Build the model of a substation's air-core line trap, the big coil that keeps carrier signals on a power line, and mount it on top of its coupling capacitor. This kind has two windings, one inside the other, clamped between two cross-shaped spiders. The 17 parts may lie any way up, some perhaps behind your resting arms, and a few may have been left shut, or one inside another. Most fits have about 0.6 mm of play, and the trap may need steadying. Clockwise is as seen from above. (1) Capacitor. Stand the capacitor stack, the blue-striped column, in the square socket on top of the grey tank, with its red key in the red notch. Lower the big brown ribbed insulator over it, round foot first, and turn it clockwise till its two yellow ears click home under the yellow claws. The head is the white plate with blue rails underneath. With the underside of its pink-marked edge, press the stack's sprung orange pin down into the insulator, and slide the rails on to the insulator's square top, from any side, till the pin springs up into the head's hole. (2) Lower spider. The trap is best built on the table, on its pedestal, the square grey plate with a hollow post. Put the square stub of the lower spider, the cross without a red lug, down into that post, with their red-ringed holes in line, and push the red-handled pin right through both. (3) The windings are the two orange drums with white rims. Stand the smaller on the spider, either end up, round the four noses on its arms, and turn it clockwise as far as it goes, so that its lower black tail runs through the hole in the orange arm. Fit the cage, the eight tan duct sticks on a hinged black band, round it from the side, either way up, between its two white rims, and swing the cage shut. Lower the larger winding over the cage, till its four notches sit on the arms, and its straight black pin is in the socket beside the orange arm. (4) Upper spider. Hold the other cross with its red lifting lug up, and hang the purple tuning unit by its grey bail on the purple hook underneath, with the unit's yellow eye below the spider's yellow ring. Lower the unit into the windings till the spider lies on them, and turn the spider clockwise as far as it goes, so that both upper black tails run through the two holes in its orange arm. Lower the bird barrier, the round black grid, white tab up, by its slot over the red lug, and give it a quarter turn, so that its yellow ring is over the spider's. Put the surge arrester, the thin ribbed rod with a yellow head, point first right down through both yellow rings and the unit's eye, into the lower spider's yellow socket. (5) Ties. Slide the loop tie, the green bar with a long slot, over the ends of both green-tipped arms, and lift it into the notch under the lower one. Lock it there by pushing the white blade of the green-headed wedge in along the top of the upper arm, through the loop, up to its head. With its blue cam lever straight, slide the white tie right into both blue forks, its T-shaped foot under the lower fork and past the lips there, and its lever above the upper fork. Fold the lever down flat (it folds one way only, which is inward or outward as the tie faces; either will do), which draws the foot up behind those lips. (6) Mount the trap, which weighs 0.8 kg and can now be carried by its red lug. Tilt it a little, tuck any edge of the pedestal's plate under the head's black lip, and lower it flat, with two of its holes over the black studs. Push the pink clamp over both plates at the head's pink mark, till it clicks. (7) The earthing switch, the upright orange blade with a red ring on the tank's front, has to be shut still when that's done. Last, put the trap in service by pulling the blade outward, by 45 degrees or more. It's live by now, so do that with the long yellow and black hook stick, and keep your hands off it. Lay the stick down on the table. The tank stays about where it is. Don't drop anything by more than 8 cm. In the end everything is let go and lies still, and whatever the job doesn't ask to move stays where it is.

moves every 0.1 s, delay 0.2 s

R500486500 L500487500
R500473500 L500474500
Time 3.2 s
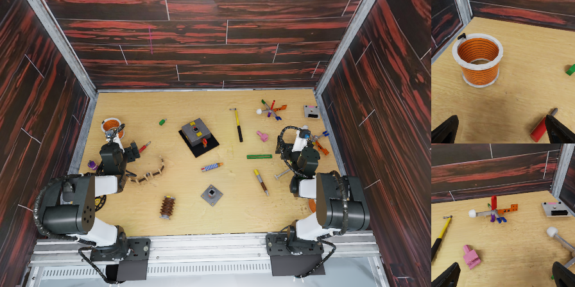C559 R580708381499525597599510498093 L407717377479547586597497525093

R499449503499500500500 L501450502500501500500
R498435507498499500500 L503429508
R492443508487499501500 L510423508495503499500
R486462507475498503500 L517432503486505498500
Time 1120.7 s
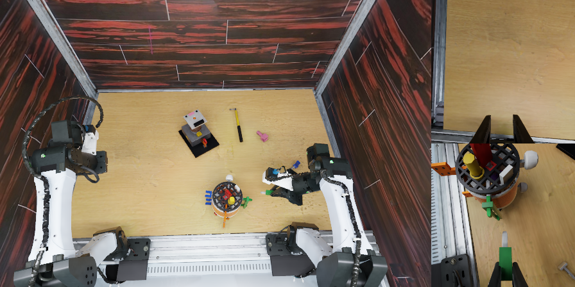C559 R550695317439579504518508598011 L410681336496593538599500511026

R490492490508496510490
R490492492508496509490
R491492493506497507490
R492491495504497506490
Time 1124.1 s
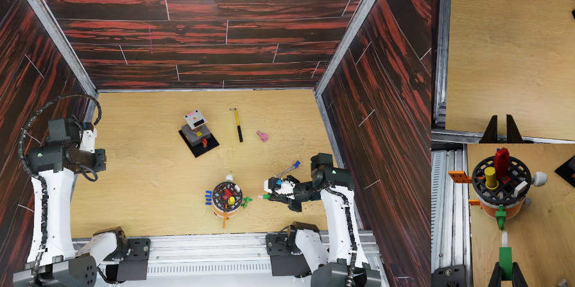C559 R548695314430571509512499599011 L410676337495591541599500511012

R500497500 L521475489498518515500
R500497500 L520490489495519516500
R499497500 L518494491495519518500
R499497500 L516495494496518518500
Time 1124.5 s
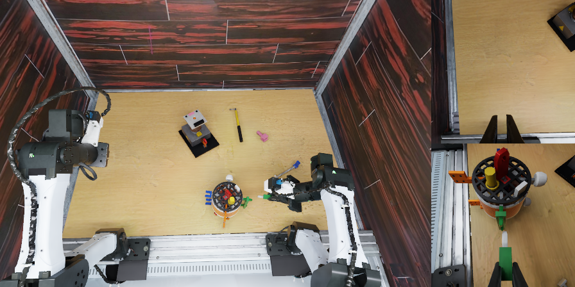C559 R548695314430571509512499599011 L419662337495587548599510492012

R499497500 L516495496498518519500
R500497501 L516496498499518519500
R500497501 L517497499500518519500
R500497501 L517498500501518519500
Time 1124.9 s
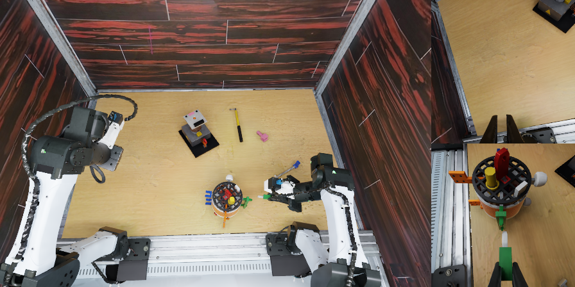C559 R548695314430571509512499599011 L428660336493588547592524470012

R499497500 L518498500501518519500
R499497500 L519498501502518520500
R499497500 L520497501503518520500
R500497501 L521498501504518519500
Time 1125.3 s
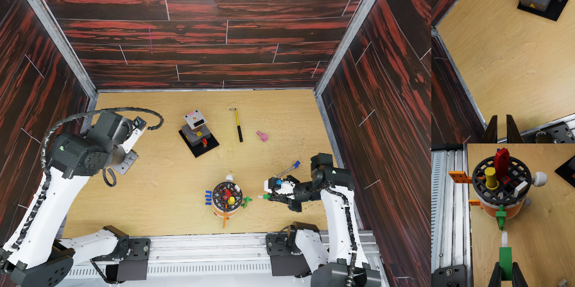C559 R548695314430571509512499599011 L437660336491587549578537450012

R500497501 L521497500505518519500
R500497501 L523497500505519519500
R499497500 L525497499506519519500
R499497500 L526498498506519519500
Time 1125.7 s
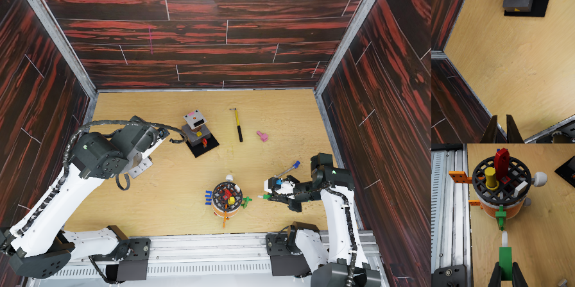C559 R548695314430570509512499599011 L447660336489584553559548435012

R500497500 L527498497507518519500
R500497501 L528498497508518519500
R500497501 L529498496508518519500
R499497501 L529499494508519519500
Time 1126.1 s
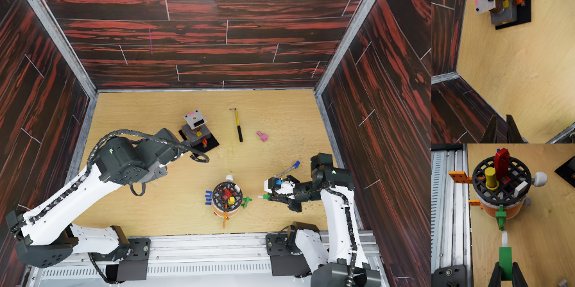C559 R548695314430570509512499599011 L459661334490581558534558426012

R500497501 L530498492509519518500
R500497501 L531499490509519518500
R500497501 L533499489510519518500
R500497501 L534500488511519518500
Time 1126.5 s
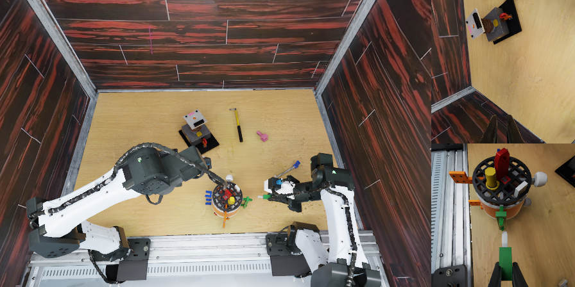C559 R548695314430570509512499599011 L471663331491577564508564424012

R500497501 L533501486511519518500
R500497501 L520498492509513513500
R499497501 L521498491510512512500
R499497501 L524499488510514513500
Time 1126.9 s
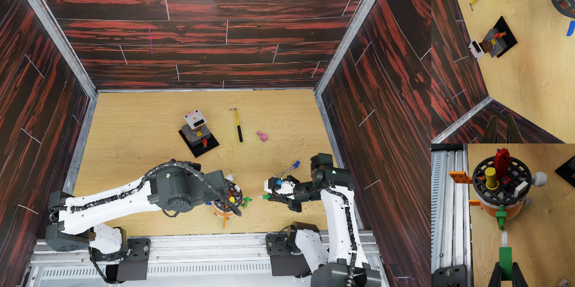C559 R548695314430570509512499599011 L484665325495572569481567429012

R500497501 L520499490509511511500
R500497501 L522503487509513513500
R500498501 L523502486511514513500
R500498501 L519500489510512511500
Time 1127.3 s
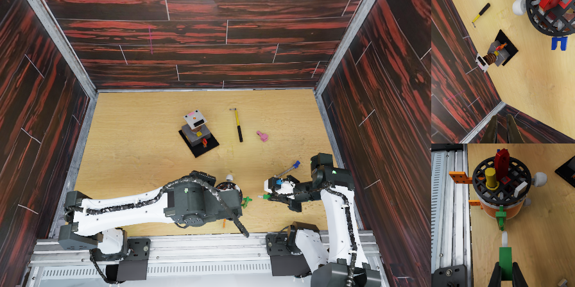C559 R548695314430570509512499599011 L492667320498569573465568435012

R500498501 L523503485510513512500
R500498501 L524504484511514513500
R500498501 L519501488510511511500
R500498501 L521505484511513512500
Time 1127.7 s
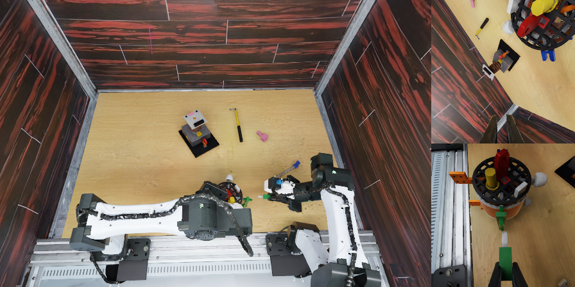C559 R548695314430570509512499599011 L499670315502565576450566444012

R500498501 L522505482511514513500
R500498501 L518503487511512511500
R500498500 L520506482511514513500
R500498500 L521508482512515514500
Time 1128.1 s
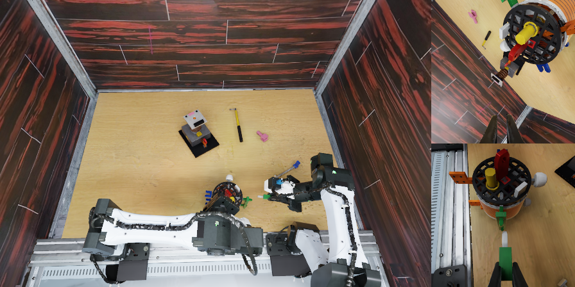C559 R548695314430570509512499599011 L507673308506562579436563455012

L516505486511512512500
L518510483512513514500
L519511482513514515500
L522516479514516518500
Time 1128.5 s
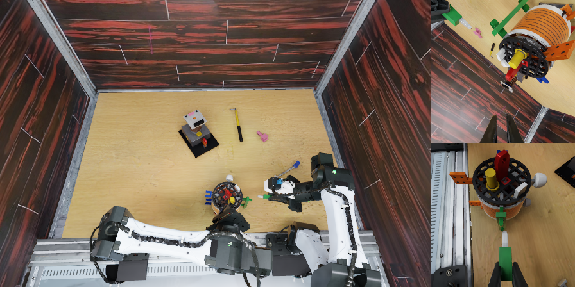C559 R547694314429570509512499599011 L513678302510559580424557468012

L523520478514518520500
L521521483514517521500
L520521487514517521500
L518522495514515522500
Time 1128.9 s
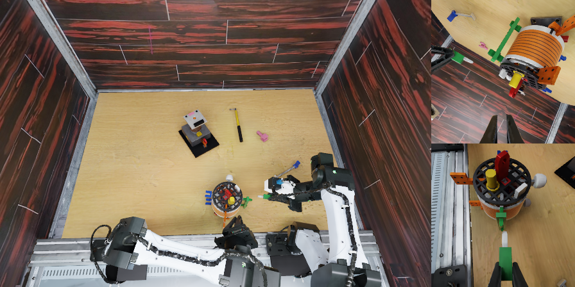C559 R547694314429570509512499599011 L521685295514555582412545484012

L517524500513514524500
L514525510512512525500
L511523516511511524500
L506515517509508519500
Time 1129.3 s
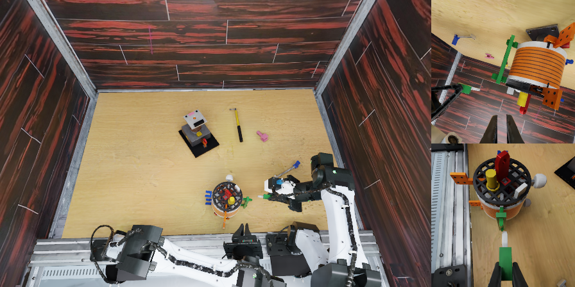C559 R547694314429570509512499599011 L526695292515552584404527500012

L502511520508506516500
L498512519508505515500
L496513518507504515500
L495512517507503514500
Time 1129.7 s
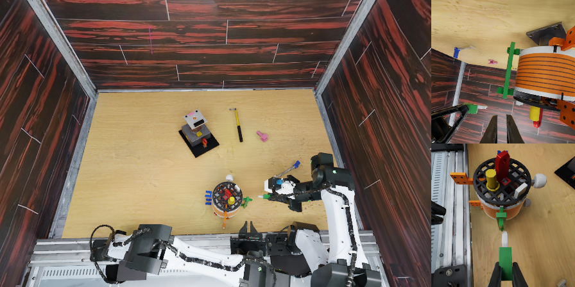C559 R547694314429570509512499599011 L530699296514552584401514508012

L495509514507502512500
L494509512506502510500
L494509512506502509500
L494509513506501507500
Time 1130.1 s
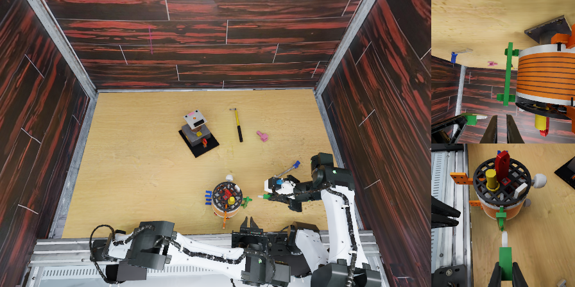C559 R547694314429570509512499599011 L531702299512552584401507510012

L495507514506501506500
L494504511506501505500
L494502508506501505500
L494499506506501505500
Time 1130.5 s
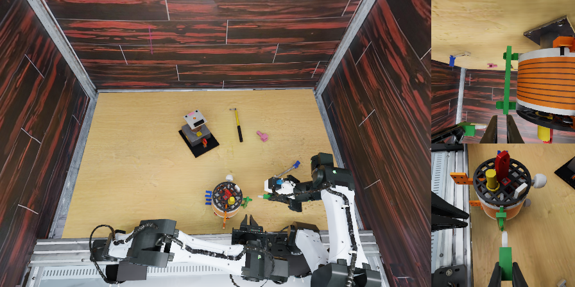C559 R547694314429570509512499599011 L531704302512552584401505511012

L493497506506500505500
L492498506506500505500
L492497506506500505500
L492497506506500505500
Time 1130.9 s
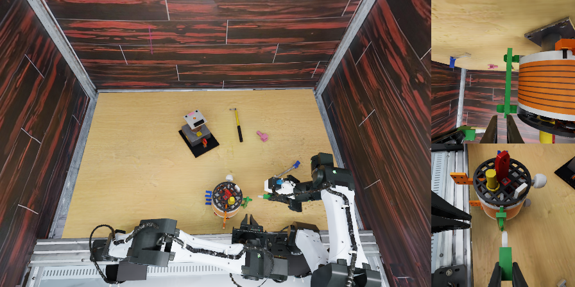C559 R547694314429570509512499599011 L531705302512552584401505511012

L492498506506500505500
L492498506506500505500
L492497506506500505500
L492497506506500505500
L492497506506500505500
L492498506506500505500
L492498506506500505500
L492498505505500505500
L492499505504500505500
L492500504504500505500
L493500504504500505500
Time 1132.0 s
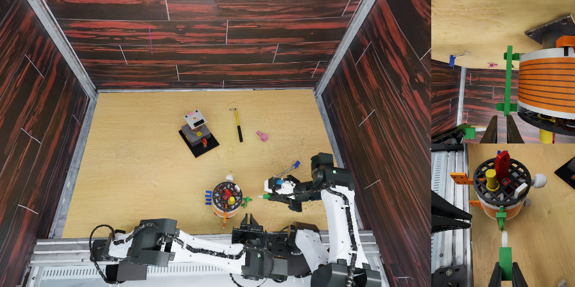C559 R547694314429570509512499599011 L531705303512551585401505511012

L493500504504500505500
L493500504504500505500
L493500504504500505500
L493500504504500505500
L494500504503500504500
L495501503502500503500
L497501502
L498501501
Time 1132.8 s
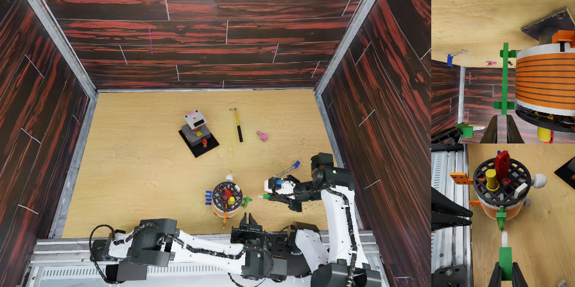C559 R547694314429570509512499599011 L530704303511549586401502511012

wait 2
L499503505
L500506509502500501500
L501507512
L504505511
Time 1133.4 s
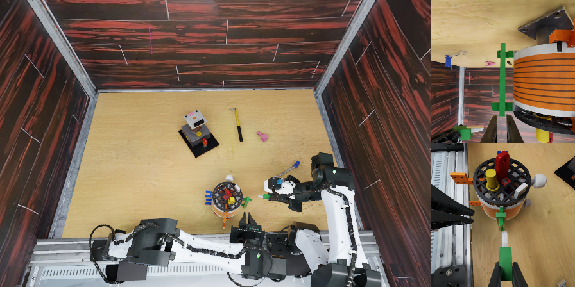C559 R547694314429570509512499599011 L529705304510549587401499511012

L505503507
L506502505
L505502505
L505503507501501498500
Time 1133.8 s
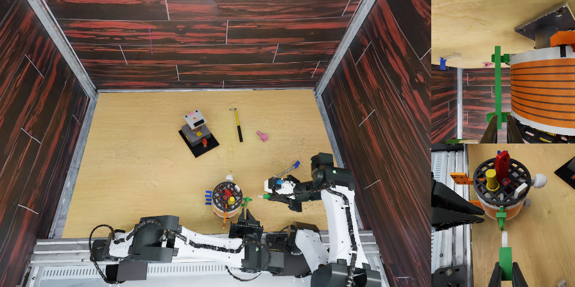C559 R547694314429570509512499599011 L529707308508548587401498511012

L504501506
L505500505
L505499505501500497500
L504499504501500497500
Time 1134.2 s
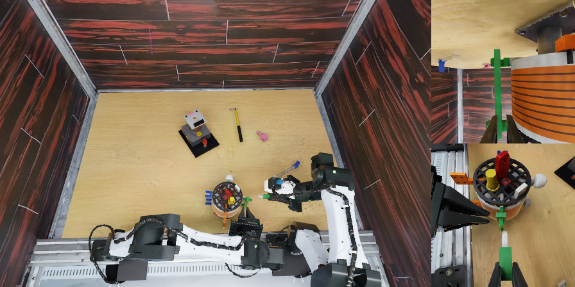C559 R547694314429570509512499599011 L529709310509547588401497511012

L503499503
L503499501
L503498500
L503498500
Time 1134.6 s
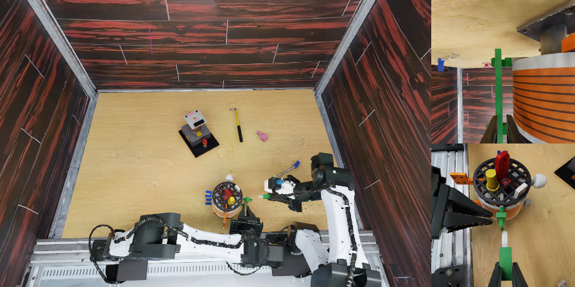C559 R547694314429570509512499599011 L529709311509547588401497511012

L503498500
L503498500
L503498500
L503498500
L503498500
L502498500
L502498500
hold
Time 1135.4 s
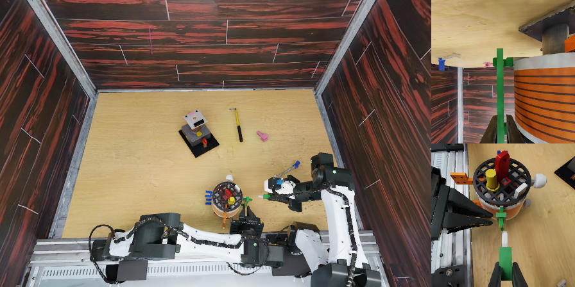C559 R547694314429570509512499599011 L530709311509546588401498512012

hold
hold
L500499499499500499500
L500500499
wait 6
